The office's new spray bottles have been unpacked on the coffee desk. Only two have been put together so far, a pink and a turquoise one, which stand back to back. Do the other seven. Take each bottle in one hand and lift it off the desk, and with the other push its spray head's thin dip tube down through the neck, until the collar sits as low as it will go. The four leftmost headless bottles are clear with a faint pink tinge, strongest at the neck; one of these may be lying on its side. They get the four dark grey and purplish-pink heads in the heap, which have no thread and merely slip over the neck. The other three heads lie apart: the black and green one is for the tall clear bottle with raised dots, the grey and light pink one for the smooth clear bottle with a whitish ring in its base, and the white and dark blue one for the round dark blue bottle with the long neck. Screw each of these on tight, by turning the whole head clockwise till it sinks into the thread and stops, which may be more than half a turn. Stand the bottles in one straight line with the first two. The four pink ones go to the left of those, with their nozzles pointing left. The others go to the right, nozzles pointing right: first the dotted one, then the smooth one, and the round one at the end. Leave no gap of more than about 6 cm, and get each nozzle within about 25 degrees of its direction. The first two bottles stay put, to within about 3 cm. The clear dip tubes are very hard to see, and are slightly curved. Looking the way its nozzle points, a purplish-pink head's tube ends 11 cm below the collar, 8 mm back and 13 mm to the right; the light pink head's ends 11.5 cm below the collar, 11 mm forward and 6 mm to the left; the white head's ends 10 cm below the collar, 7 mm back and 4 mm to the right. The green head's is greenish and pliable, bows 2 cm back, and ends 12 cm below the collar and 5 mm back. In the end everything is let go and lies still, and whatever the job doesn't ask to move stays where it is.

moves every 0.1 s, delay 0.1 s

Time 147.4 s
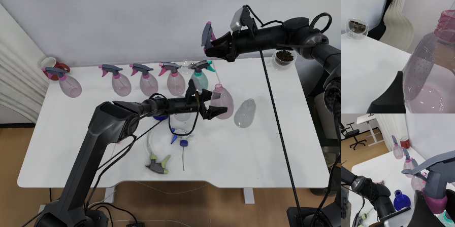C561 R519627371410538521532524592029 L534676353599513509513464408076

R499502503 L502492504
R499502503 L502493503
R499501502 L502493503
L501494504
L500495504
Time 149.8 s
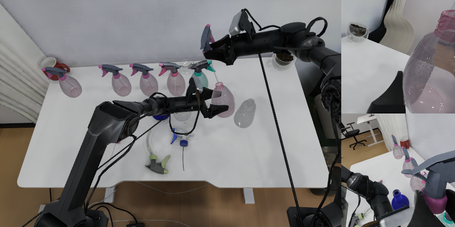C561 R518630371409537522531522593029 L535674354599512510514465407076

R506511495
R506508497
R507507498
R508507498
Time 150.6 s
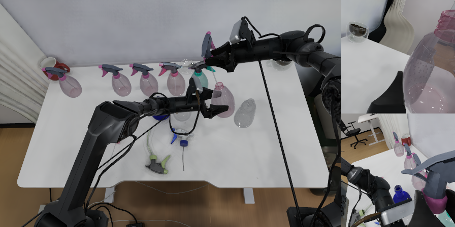C561 R519635369409537521530522593029 L535674354599512510514465407076

R505501500
R505501500
R503499500
hold
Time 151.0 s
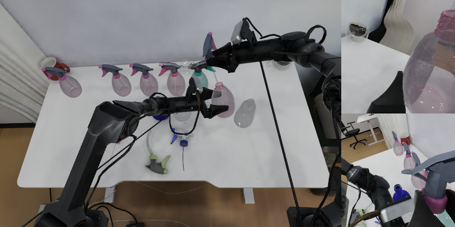C561 R520635369410537521531523592029 L535674354599512510514465407076

hold
hold
hold
hold
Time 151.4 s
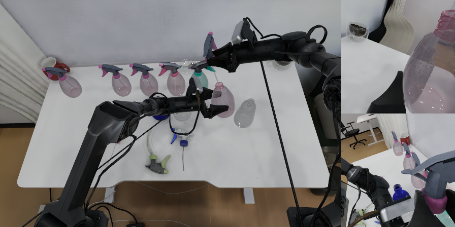C561 R520635369410537522531523592029 L535674354599512510514465407076

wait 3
R500501499501500500490 L499495502
R501502497 L498491503
R503502496 L495482506
R504502495500500501490 L494476507
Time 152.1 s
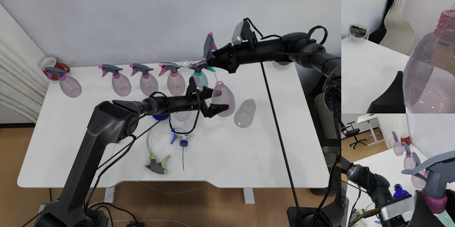C561 R520635368409537521531522592029 L535672354599511511514465407076

R504501497 L495482505
R504502497498502504490 L495484504
R504502497496503506490 L495486502
R504502497495503507490 L495487502
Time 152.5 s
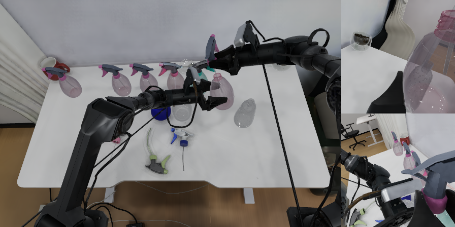C561 R522636367409535523532524591029 L533664357599511511514466407076

R502500497497501506490 L497492501
R502503497497501506490 L499496500
R502506496497501506490 L499499499
R503509496496501507490 L499500499
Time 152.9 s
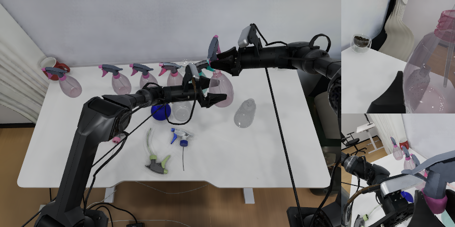C561 R523636367408530525534529589029 L532661358599511511514466407076

R503510496495501507490 L499499499
R503511496495502507490 L499499500
R502510496496501505490
R501509497497501504490
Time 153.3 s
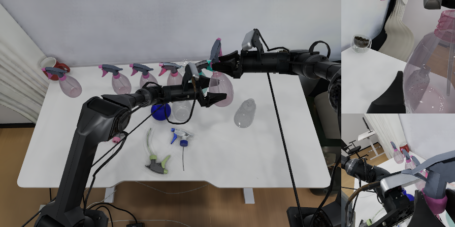C561 R524638366407525527535535587029 L532661358599511511514466407076

R501508498497500504490
R500506498498499503490
R500506498
R500505497
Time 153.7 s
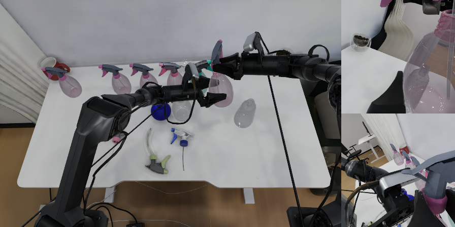C561 R525640366407523528535537586029 L532661358599511510514465407076

R499504497
R499504498
R499504498
R499503498
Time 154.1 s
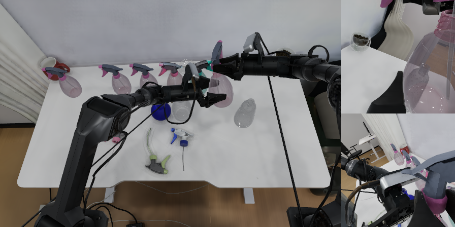C561 R525640365407523527534538586029 L532661358599512510514465407076

R500502499
hold
hold
hold
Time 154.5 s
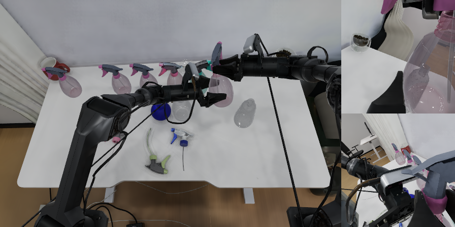C561 R525641365406522526533539586029 L532661358599512510514465407076

hold
R502504498
R504509496500499501490
R501510494
R497508493
R494505492
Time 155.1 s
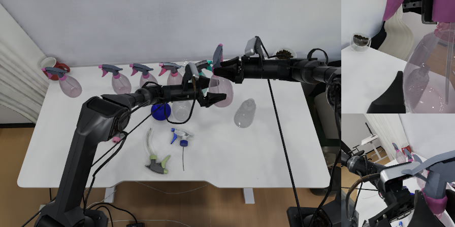C561 R525642364406521526533539586029 L532661358599512510514465407076

R492505492
R493505492
R493505492 L500498500
R492507494
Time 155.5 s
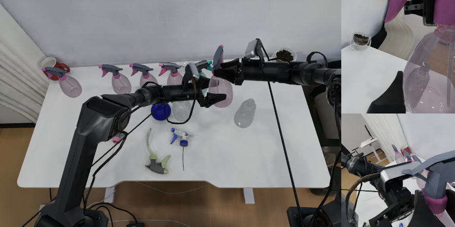C561 R525643364406520528534539586029 L532661358599513510514465407076

R491508496500498498490 L500498500
R491508497499497498490
R490509499499498498490
R491509498499498498490 L501498499
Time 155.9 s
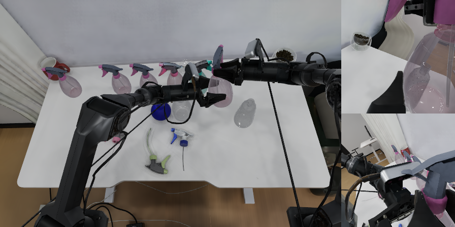C561 R525643364406519528534538586029 L531661358599513510514465407076

R492510497498498498490 L501498499
R494508494498498498490 L501499499
R496507492498498498490 L501499499
R498507490498498498490 L501499499
R499505488498498498490 L501498499
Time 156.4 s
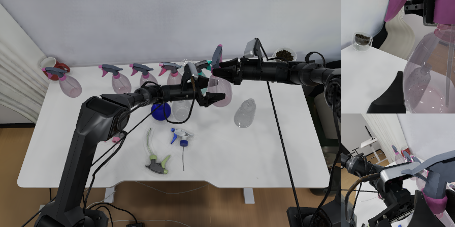C561 R525643364406519528533538586029 L531662358599513511514465407076

R500504486498498498490 L501499499
R501504485499498498490
R500505487499497498490 L499500502
R498505489499497498490 L499500503
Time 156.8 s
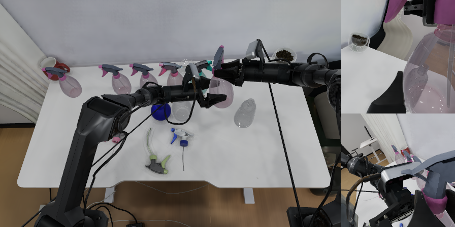C561 R526643363406519529534538586029 L532661357599512509512465407076

R495507493500496496490 L498500504
R493509496501495494490 L498500503
R492510498502495493490 L498500503
R493509500502496493490 L499501502
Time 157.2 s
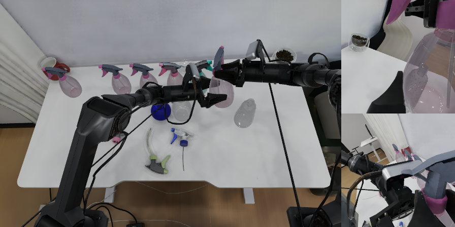C561 R526643362406520527533537587029 L532661357599511510513465407076

R495510498505494489490
R497511496507492485490
R499512496507493485490
R501513495506494486490 L501500498
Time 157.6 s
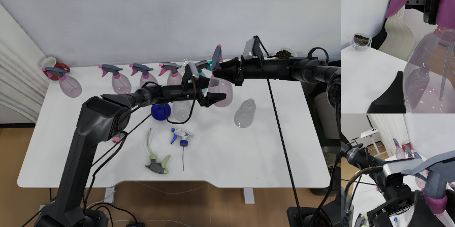C561 R525643363406526524531529591029 L532661358599512511514465408076

R500512496504496490490
R499505498503497494490
R499503498502498496490
R498503498501499496490
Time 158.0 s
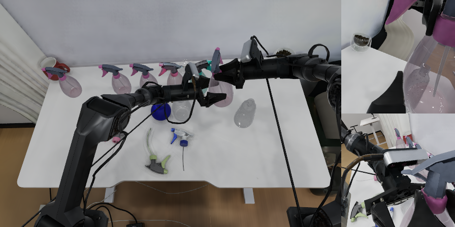C561 R526646362408533521529523593029 L532661358599512511514465407076

R498503498501499497490
R498503499501499497490
R498503499501499497490
R499503499
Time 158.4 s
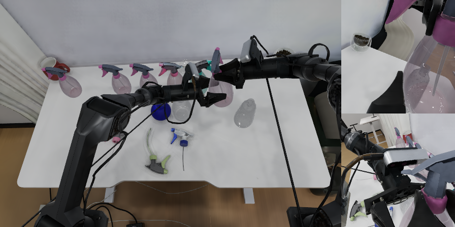C561 R526646362408534521529522593029 L532661358599512510514465407076

R499503499
R499502499
R499502499
R499502499
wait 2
R502501502498501502490
R504501504496502504490
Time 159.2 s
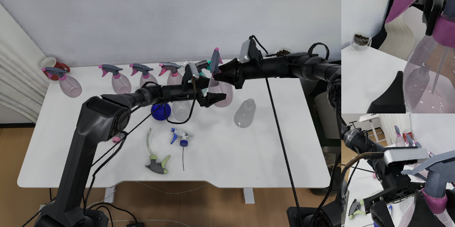C561 R525646362409535521529521593029 L532661358599512510514465407076

R502502504498501502490
R499503503500500499490
R498503500501499497490
R499503498503498495490
R502502497500499498490
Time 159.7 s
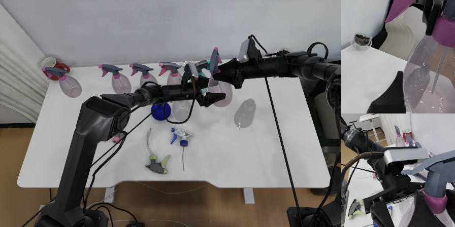C561 R525646363409536521529521593029 L531661358599512511514465407076

R505501498498501502490
R504502499498501503490
R503503500498501502490
R502503499498500502490
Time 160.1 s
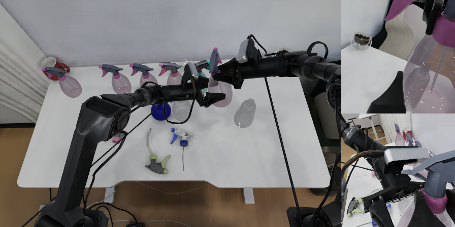C561 R525646363409537521529519594029 L531661358599512511514465408076

R502503499497500502490
R502503499498501502490
R502503499498501502490
R502503499498501502490
R503503499497501502490
R502503499498500502490
R502502499
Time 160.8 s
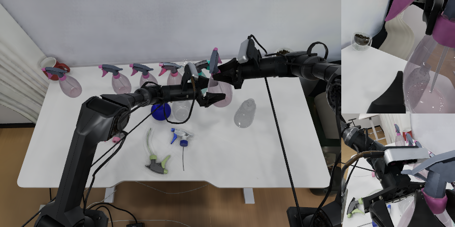C561 R525646363409536521529520594029 L531661358599512511514465408076

R502502499
R501502500
R501502500
R501502500
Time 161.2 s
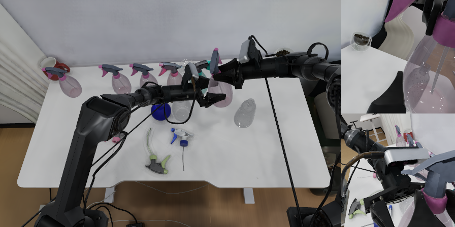C561 R525646362409535520529521594029 L531661358599512510514465407076

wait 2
R501501500499500500522
R500501500499500500522
R502499500500500500518
R504495500
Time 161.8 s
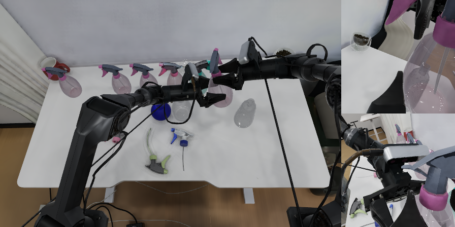C561 R525648362409535519528523593049 L531661358599512510514465407076

R517486499 L501496497
R531480498 L502492492
R532480498 L502492492
R530471510503506497540 L496479484499495499490
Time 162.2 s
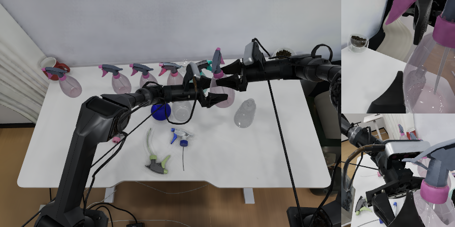C561 R529646359408534517526525593051 L533659356599511509513465407076

R525463520502511495540 L490466474500492499490
R512462524501514494535 L477469478501488500490
R502467526500515494515 L470477485501486501490
R496474526500516494505 L467487491501486502490
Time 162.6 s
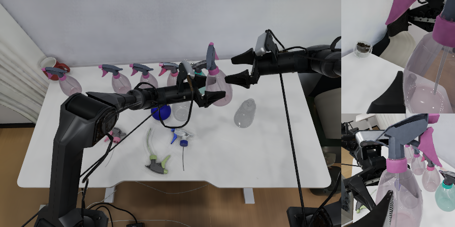C561 R536640362411540524536526590097 L527647352597509521523464409076

R491479521500514496500 L463499500500485503490
R486479518500513497500 L458508507499485504490
R486480517500513498500 L455513511499484505490
R489480513501510499500 L467513507499489505490
